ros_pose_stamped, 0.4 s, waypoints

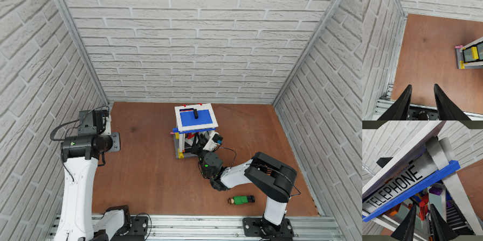R 356 -20 178, 99 17 1, 14 -80 -59, 26. L 248 339 291, 56 8 -83, 14 -99 0, 41. Camera -121 68 897, 62 0 -78, 1 -100 1
right_pose: {position: {x: 0.3561, y: -0.0203, z: 0.1782}, orientation: {x: -0.685, y: 0.159, z: -0.654, w: 0.277}}
right_gripper: {position: 0.0257}
left_pose: {position: {x: 0.2483, y: 0.3392, z: 0.2912}, orientation: {x: -0.954, y: -0.065, z: -0.293, w: 0.020}}
left_gripper: {position: 0.0406}

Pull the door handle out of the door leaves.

right_pose: {position: {x: 0.3610, y: -0.0143, z: 0.1771}, orientation: {x: -0.687, y: 0.155, z: -0.655, w: 0.273}}
right_gripper: {position: 0.0259}
left_pose: {position: {x: 0.2482, y: 0.3395, z: 0.2913}, orientation: {x: -0.954, y: -0.066, z: -0.293, w: 0.022}}
left_gripper: {position: 0.0405}
